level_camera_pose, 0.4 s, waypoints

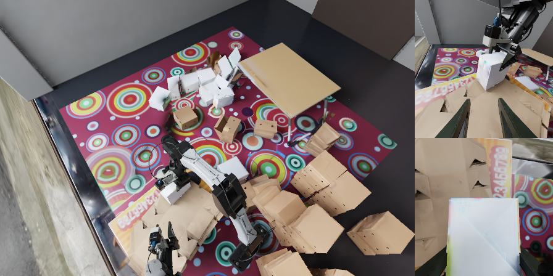R -155 941 317, -34 89 -31, -71 -3 70, 69. L -172 915 136, -15 20 97, 97 -15 18, 47. Camera 1260, 0 86 51, 100 0 0
R461735329466589469429497570069 L457729284485520597597485518047

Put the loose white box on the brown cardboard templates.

R461738328467587464428501569066 L457729284485521597597484518048
